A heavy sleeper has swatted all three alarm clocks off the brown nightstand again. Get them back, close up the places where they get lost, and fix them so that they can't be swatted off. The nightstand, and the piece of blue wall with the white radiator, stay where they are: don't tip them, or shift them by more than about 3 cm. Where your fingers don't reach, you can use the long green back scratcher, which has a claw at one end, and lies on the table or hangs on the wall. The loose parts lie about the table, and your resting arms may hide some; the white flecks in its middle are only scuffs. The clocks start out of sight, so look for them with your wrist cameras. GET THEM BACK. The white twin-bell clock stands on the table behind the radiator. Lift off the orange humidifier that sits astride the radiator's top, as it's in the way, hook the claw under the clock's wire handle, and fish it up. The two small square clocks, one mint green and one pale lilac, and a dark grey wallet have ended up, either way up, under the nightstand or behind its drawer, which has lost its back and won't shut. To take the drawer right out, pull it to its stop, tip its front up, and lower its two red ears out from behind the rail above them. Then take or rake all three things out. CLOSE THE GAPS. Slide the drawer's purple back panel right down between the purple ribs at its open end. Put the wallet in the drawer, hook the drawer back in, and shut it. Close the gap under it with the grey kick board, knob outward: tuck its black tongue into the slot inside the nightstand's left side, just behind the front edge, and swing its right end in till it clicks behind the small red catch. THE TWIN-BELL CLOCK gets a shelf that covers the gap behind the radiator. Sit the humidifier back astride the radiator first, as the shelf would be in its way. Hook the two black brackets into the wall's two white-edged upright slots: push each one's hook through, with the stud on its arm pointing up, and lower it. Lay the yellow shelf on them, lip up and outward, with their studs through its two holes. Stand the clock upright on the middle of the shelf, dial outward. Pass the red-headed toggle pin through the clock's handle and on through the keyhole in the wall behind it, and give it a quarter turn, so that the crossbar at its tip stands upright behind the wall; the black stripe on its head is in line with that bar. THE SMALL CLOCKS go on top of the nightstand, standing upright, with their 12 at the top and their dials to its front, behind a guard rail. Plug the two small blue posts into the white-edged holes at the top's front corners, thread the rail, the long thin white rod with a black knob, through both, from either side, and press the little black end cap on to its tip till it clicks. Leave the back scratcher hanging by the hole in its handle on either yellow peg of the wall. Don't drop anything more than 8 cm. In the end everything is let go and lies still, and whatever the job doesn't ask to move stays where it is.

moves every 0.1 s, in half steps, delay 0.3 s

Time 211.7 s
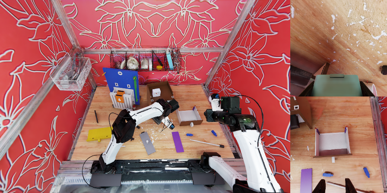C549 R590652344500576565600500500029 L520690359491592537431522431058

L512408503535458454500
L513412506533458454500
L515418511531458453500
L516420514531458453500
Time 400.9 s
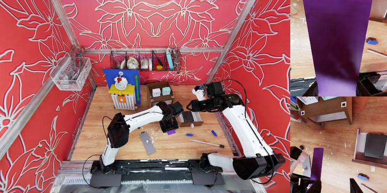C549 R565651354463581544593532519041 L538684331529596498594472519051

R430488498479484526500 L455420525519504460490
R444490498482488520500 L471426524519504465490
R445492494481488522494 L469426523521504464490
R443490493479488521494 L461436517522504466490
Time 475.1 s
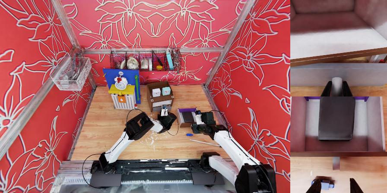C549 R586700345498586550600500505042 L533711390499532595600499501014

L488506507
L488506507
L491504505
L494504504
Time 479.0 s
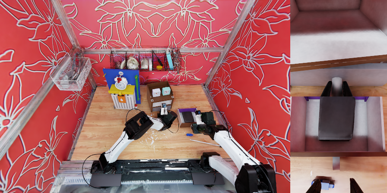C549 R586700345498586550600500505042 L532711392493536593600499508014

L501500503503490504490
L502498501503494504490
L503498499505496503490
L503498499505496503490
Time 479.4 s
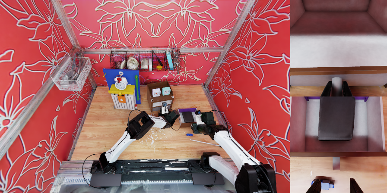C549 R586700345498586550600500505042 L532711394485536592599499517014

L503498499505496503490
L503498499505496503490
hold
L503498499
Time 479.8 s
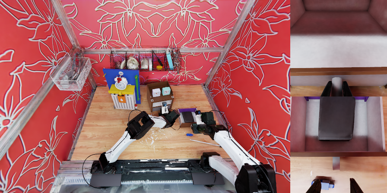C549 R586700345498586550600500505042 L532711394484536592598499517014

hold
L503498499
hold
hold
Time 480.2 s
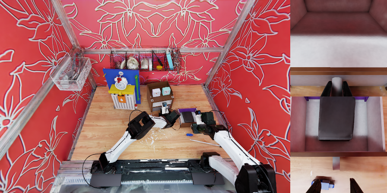C549 R586700345498586550600500505042 L532711394483535592598499519014

R499514517503500499500
R497526530504500500500
R497532539506500501500
R497528540511500501500
R497514539513500500500
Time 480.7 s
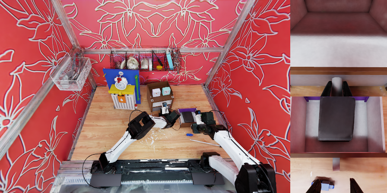C549 R586701346498586551600500505042 L532711394482534592598499519014

R496510531511500501500
R498512519504502500500
R499516511
R500520504498502499500
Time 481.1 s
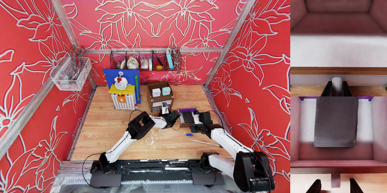C549 R586706349498586551600500504042 L532711394482534592598499519014

R501522503
R502522501496502500500
R500516500
R499510502
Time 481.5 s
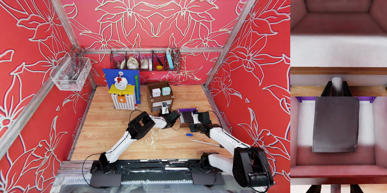C549 R586709351498586551600499504042 L532711394482534592598499519014

R499504502
R500504500
R500504500
R500504500
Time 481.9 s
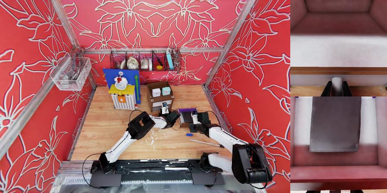C549 R586710351498587550600500504042 L532711394482534592598499519014

R500504500
R501504498
hold
hold
hold
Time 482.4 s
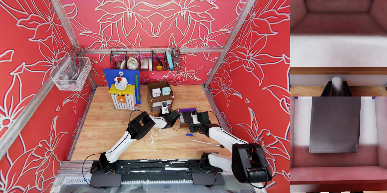C549 R586711351499587550600500503042 L532711394482534592598499519014

hold
R500500500500500500460
R500500500500500500460
R500500500500500500479
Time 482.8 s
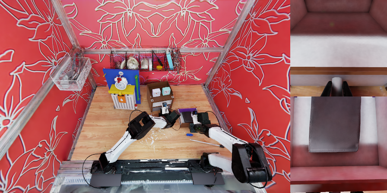C549 R586711351499587550600500503042 L532711394482534592598499519014

R500500500500498500489
R500500500500500500489
R500500500500498500489
hold
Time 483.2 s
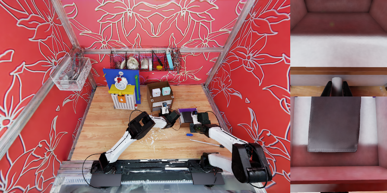C549 R586711351499587550600500503012 L532711394482534592598499519014

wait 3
L497502501
L494504504500498500490
L494504504500498500516
L494506504498498499516
L494504504498498499514
L499492506503498493500
L504478511506498487500
L506476511507498486500
L504476511507498486500
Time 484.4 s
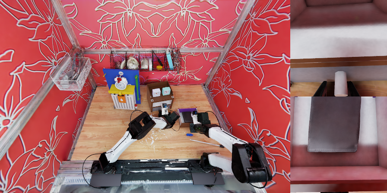C549 R586711351499587550600499504012 L531715393481536591598506519029

L505478509506498487500
L506480507505498489500
L505482503503500493500
L505484503503500495500
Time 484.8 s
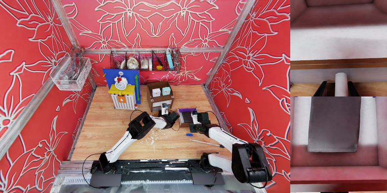C549 R586711351499587550600499504012 L531714394481536591598504519029

L504486502
R502480481491504500490 L509482476498506499500
R504460462480508500490 L514478451497510501500
R489436457484504501490 L515476439495514502500
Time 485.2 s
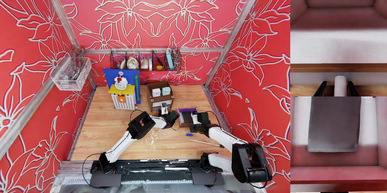C549 R586711351499586550600499504012 L531714394481535592598502520029

R474420466491498505490 L519480436496514505500
R460408477502496505490 L518488438495514506500
R469420495506498505490 L510498454494510508500
R449408496497500505490 L468482454490508511500
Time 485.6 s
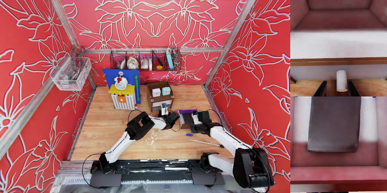C549 R585707346498590543600499505012 L532710390485536592599500516029

R429398491486500507490 L433460451486506511500
R417394494484500506490 L418446459481508513500
R423404495485504504490 L426438479480508510500
R436424490482508500490 L427454495477508511500
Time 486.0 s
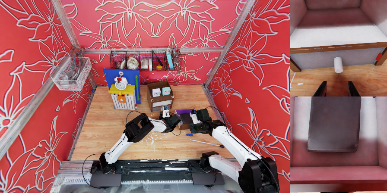C549 R578697342495592539599500512012 L531708382489538592599503511029

R461448488485510499490 L439492493476508518500
R458450496488512497490 L436504490473512520500
R448448498489512495490 L434500489470516521500
R430440503488510492490 L421488489468518520500
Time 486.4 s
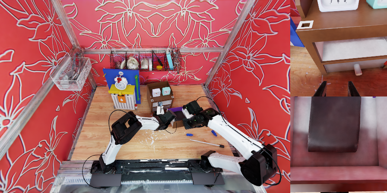C549 R565685342491595530598503519012 L521695380491543590600501509029

R450450508495512496490 L442486493477514516500
R455466516498512495490 L446488488478516514500
R453480524500510496490 L446498483473518516500
R436482538501506494490 L429496482470518517500
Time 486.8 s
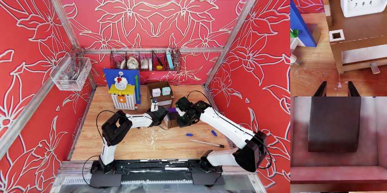C549 R553679340494598519598502522012 L509691381492553584600507505029

R441480536504504497490 L440494487476514513500
R468476527506508501490 L439490480477516511500
R492474516508510502490 L439494474473520511500
R502476510508510502490 L425492471471522511500
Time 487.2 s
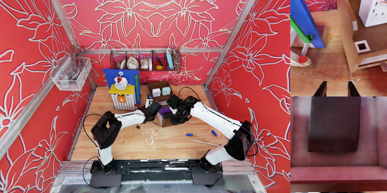C549 R544679343497599514597500522012 L500685381495560580600508500029

R501476512508508502490 L445496476478518510500
R500490509508506502490 L450498465476520509500
R500504504506504501490 L450504457473524510500
R501518503504502500490 L436500452469526510500
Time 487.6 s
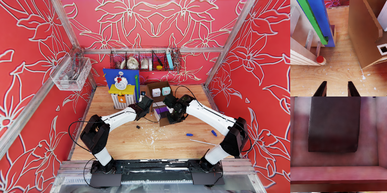C549 R541679344498599513597499522012 L489679381499566575600507495029

R502518510501504498490 L427490448472524507500
R502508519498504499490 L432488442474524503500
R497500530496504498490 L439492436474526503500
R492492540 L440494434477522502500
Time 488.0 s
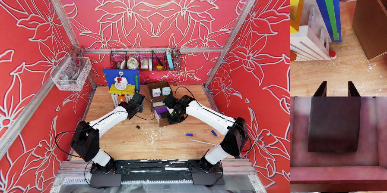C549 R542681344498599512598499522012 L480674377504572569599506488029

R489482548501504503490 L441494433479518501500
R488478550 L443492433482516500500
R493480534 L463504447484514501500
R498488519 L463504447486510502500
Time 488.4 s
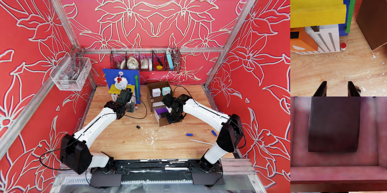C549 R541683347500600510598498521012 L468667371510576565598503482029

R500490504 L459504446486506502500
R501492503 L445496439487502500500
R500490504 L461498451488502501500
R500490504 L462502449488500501500
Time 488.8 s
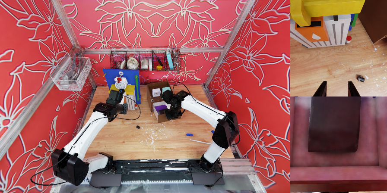C549 R540682352499599510598499520012 L461662365512576563598501481029

R500492504 L461502446488496501500
R500496504 L451496444488490501500
L461496451490492502500
L470496460493494501500
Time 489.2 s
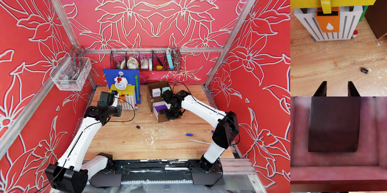C549 R540681352499599510598499520012 L451659357510577563599499485029

L477494469496496500500
L480488473499496502500
L484488477499496502500
L488490483499498502500
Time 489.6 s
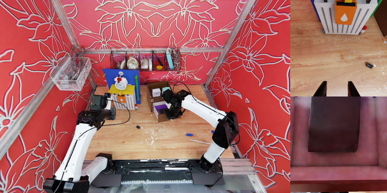C549 R540681353498599510598500520012 L443657350505578562600499494029

L486492487499496502500
L487494490
L489492490499498502500
L489492490500498500500
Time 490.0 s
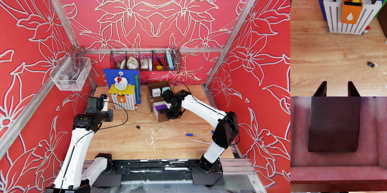C549 R540681353498599510598499520012 L440655347503577564600498498029

L493492492
L496494494
L502498496
L504500500
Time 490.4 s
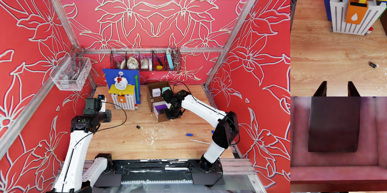C549 R540681353498599510598499520012 L438654345500576565600498502029

L504500500
L504500502
L504500500
L504498502
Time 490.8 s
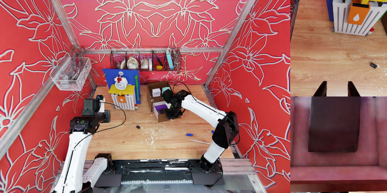C549 R540681353498599510598499520012 L437653344500576565600498503029

hold
hold
hold
hold
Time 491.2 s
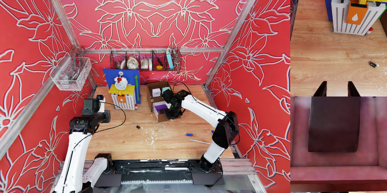C549 R540681353498599510598499520012 L438652344501576565600499501029

hold
hold
hold
R499500506
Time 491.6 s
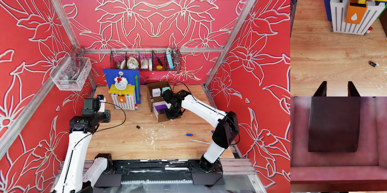C549 R540681353498599510598499520012 L438653344501576565600499500029

R499500513498500499490
R498500519
R499502517
R500500513
R501500512495498497490
R501498507
R501498507
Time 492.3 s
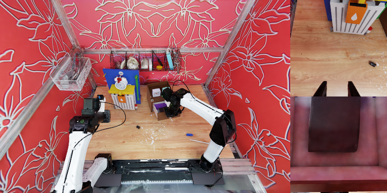C549 R539681356498599511598500518012 L438653344501576565600499500029

R501498503498500499490
R499496506
R499496506
R500498504
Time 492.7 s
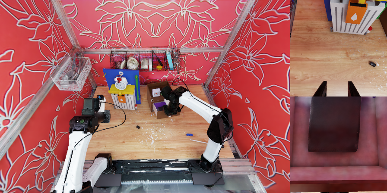C549 R539680359499599510598499519012 L438653344501576565600499500029

hold
R503502495
R503502495
R503502495
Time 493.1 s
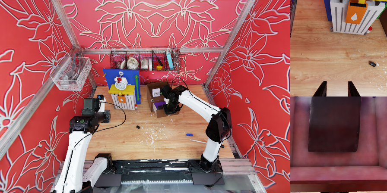C549 R538680361498599511598500518012 L438653344501576565600499500029

R503502495
R502502496
hold
hold
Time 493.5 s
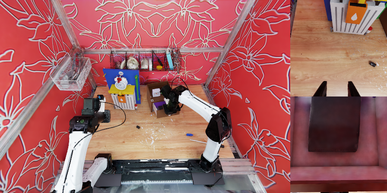C549 R538680361499599510598499518012 L438653344501576565600499500029

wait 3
R498492510506502501490
R495482520512504503490
R491480520520504505490
R488480521527504508490
R490488517532502508490
R492494516533504509490
R492496518536504508490
R490498522538504509490
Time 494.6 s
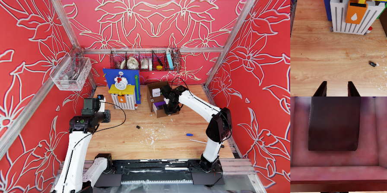C549 R538680361498599513598500518012 L438653344501576565600499500029

R491500524540504510490
R490502526539504512490
R487502532539504512490
R486500535539504512490
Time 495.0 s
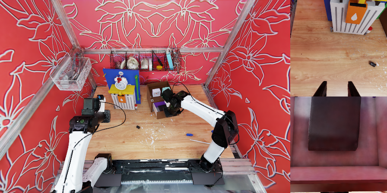C549 R539683359497598521598499519012 L438653344501576565600499500029

R485502537539504512490
R484502539539502512490
R482498547541502512490
R482494553543502511490
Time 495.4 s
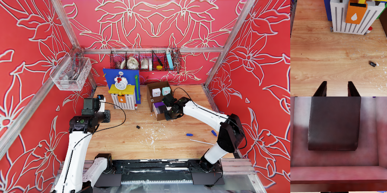C549 R539687358495596529598499519012 L438653344501576565600499500029

R483492551539502512490
R483490551535502510490
R483488550531502510490
R486488549529502509490
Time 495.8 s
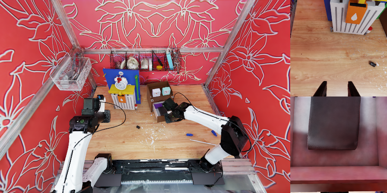C549 R540692357495593535598498519012 L438653344501576565600499500029

R488490545527502508490
R488490545527502508490
R488488545525502507490
R488484545525502507490
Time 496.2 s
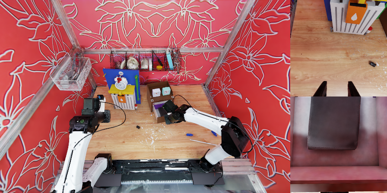C549 R540694356495593537598498519012 L438653344501576565600499500029

R487480547525502507490
R487480547525502507490
R487480547525502507490
R487480547524502509490
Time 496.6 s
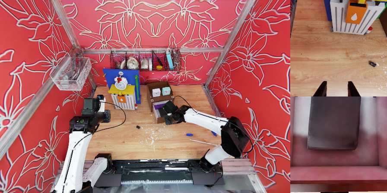C549 R540695356495593537598498520012 L438653344501576565600499500029

R487480547524502509490
R488480545524502509490
R485480546524502509490
R485478546524502509490
R485478546524502509490
R485478546524502509490
R485478546524502509490
R500500500500500500490
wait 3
R509498476486500498490
R520496448471498495490
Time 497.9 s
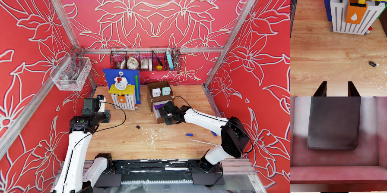C549 R540695356495593537598498520012 L438653344501576565600499500029

R517478450465498495490
R508458464465500495490
R498442481468500498490
R497444483469500496490
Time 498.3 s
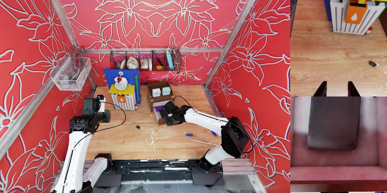C549 R542696354497594533598497520012 L438653344501576565600499500029

R493448497474500499490
R485450513481500502490
R487464509488500503490
R493480497492498503490
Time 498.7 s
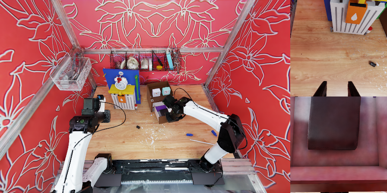C549 R542688353498598520598498519012 L438653344501576565600499500029

R497490492
R495492491
R494492493
R494492493
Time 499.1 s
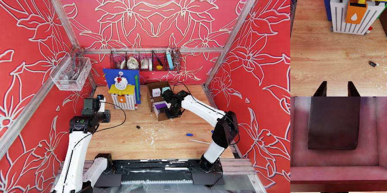C549 R540683356498599514598499518012 L438653344501576565600499500029

R495492496
R495494496
R496496498
hold
